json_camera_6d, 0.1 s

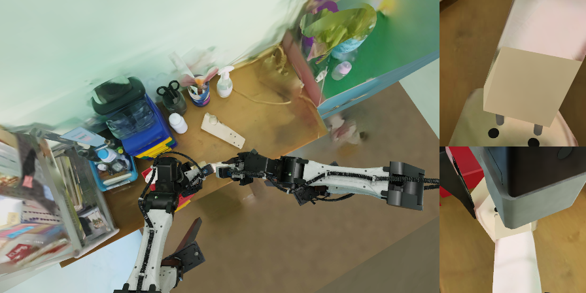R 20 72 811, -77 3 64, -7 -100 -4, 29. L -83 95 855, 42 -23 88, 45 89 1, 55. Camera 928, 0 -15 -99
{"right": {"position": [0.020, 0.072, 0.811], "rotation": [-0.633, 0.074, -0.770, -0.071, -0.997, -0.038], "gripper": 0.029}, "left": {"position": [-0.083, 0.095, 0.855], "rotation": [0.783, -0.394, -0.481, 0.455, 0.891, 0.011], "gripper": 0.055}}

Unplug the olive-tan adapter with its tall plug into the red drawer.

{"right": {"position": [0.017, 0.071, 0.807], "rotation": [-0.627, 0.075, -0.775, -0.069, -0.997, -0.040], "gripper": 0.000}, "left": {"position": [-0.083, 0.094, 0.855], "rotation": [0.783, -0.394, -0.481, 0.455, 0.891, 0.011], "gripper": 0.014}}
